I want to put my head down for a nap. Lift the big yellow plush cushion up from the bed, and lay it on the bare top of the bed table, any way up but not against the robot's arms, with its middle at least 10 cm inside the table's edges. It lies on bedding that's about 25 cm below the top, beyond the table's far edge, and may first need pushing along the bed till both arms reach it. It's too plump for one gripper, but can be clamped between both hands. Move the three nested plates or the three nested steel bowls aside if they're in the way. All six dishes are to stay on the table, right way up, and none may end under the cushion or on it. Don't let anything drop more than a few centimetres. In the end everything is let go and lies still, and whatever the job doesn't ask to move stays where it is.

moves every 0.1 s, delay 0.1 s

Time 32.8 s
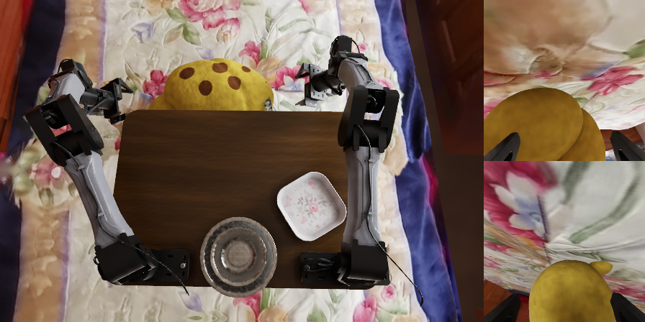C574 R545725376449584517501521402092 L404727364547585523480484597092

R460522505504498505500 L507532472489502498500
R458522507505499506500 L514531479491503498500
R465517508506500505500 L515527484493503498500
R465521505504500505500 L521530487494502498500
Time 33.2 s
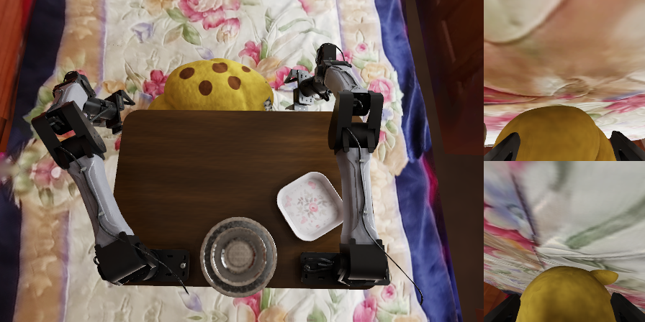C574 R537732376447583517503522403092 L403736358548586517479492597092

R465523503504500505500 L528530491495502498500
R466519501503500505500 L531523496497502499500
R466512500502500504500 L532519497497502499500
R468503501502500504500 L530514497497501499500
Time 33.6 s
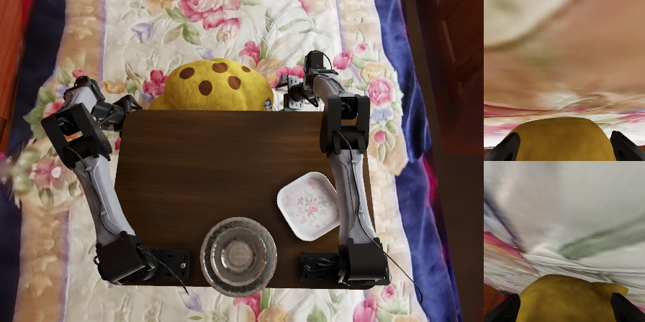C574 R529739376446582518503524403092 L408742356549586513481496598092

R469499502503500504500 L524507502
R471499498502499505500 L527503501500501497500
R472497496501498506500 L532501500500502494500
R471489500502497507500 L536496502501503491500
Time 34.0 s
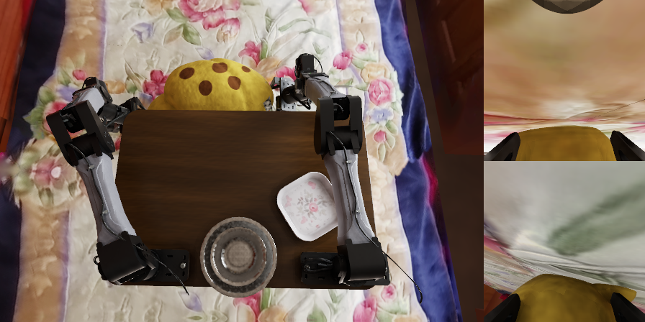C574 R524741375445582518504524403092 L410744356546588512480497598092

R466483503503496509500 L540493503501503488500
R463474506504494511500 L543486506502504487500
R460466509506493512500 L547479509503504485500
R460456513507493512500 L549469514504504485500
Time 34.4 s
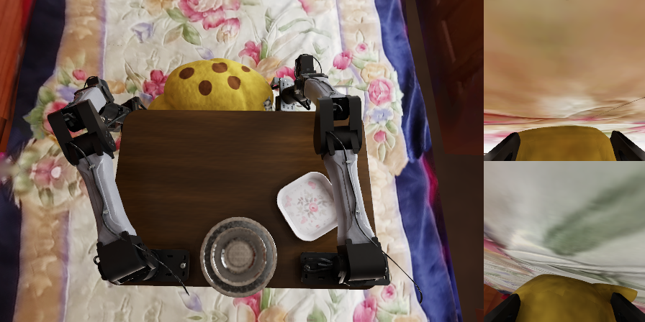C574 R523740375445581518502524403092 L412744356546588512480497598092

R462449514507492512500 L547460517504504486500
R466435520508493512500 L548447523505504486500
R467437520508493512500 L548448522505504486500
R470428521509493512500 L548437527507504487500
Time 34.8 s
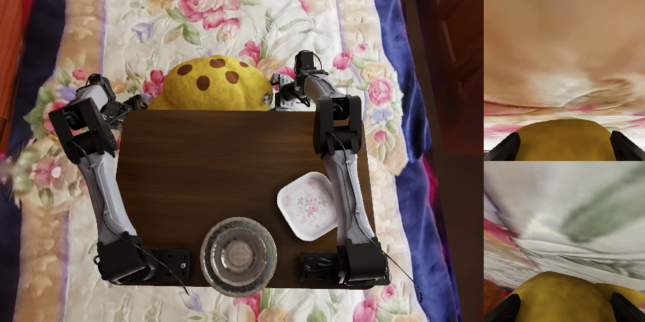C574 R523737378444580520502525403092 L414742358546588512481496598092

R468434515507492511500 L544442524506503486500
R465439511507491511500 L540449520505502486500
R466426517510491512500 L541439525506502487500
R465431513509491511500 L540444522505502487500
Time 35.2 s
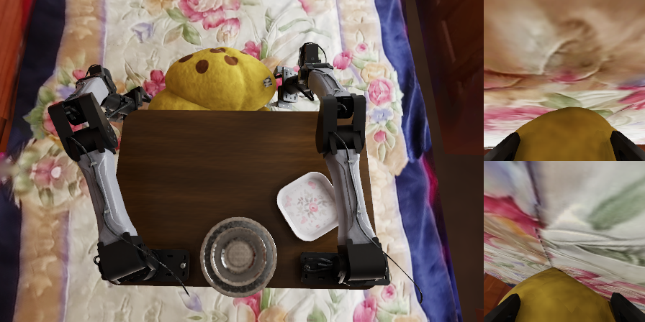C574 R525732381444580522500527404092 L417736361547587514484493598092

R465437511509491511500 L539445521505502487500
R468425516511491512500 L541430530509502488500
R467434511509491511500 L539435528508502488500
R467443506507491511500 L538440525507502488500
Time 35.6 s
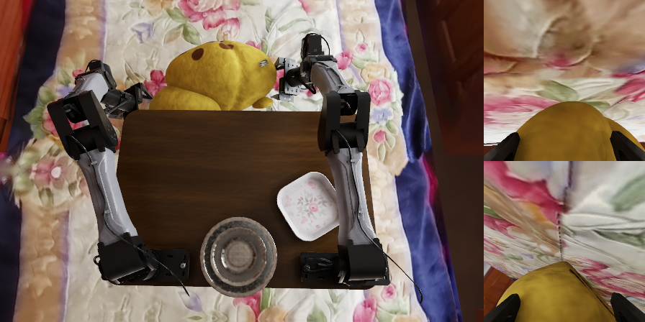C574 R526723385444579526500531405092 L418730364547587515484492598092

R469430510509491511500 L540430527509503488500
R469435509509491511500 L538439524508503488500
R475421516512492509500 L535426532512503490500
R476428516512493508500 L531435529512503491500
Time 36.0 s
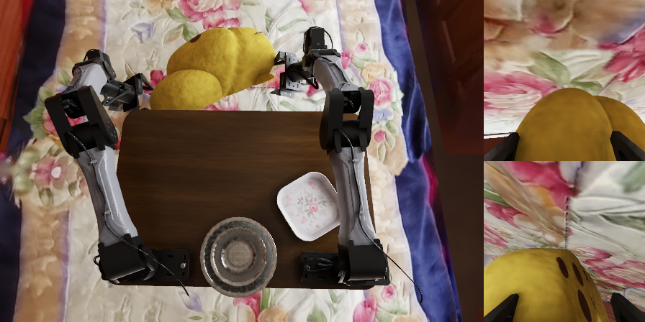C574 R524717385440576525500532405092 L422722367550585515485491598092

R481418518514494507500 L529426531513503493500
R483430515512495506500 L524440524510503494500
R487422515513496505500 L523431525511503495500
R490416513513497505500 L522420523512503495500
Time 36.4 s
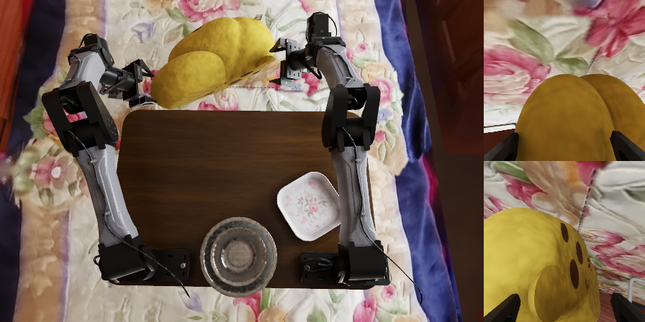C574 R522704389437572529501538408092 L425711372552583520486485598092

R490428509511497504500 L521428519510502495500
R492423507510497504500 L520418518511502496500
R492425501508497504500 L516420510509502496500
R492426495506497504500 L515421500506502496500
